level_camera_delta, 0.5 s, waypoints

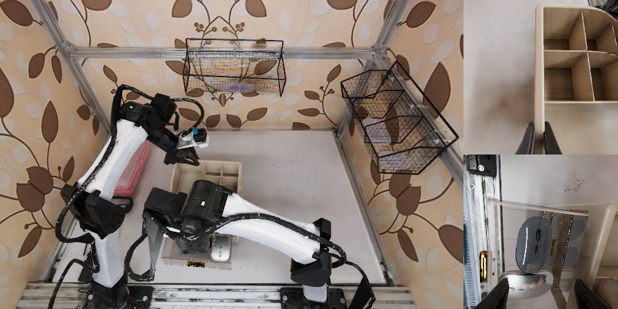R -105 615 243, -19 95 24, -4 -25 97, 69. L -119 605 464, 63 78 -5, -8 0 -100, 9. Camera 883, -1 78 63, 100 1 0

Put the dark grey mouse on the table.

R490506504489516507504 L500500500500500500494
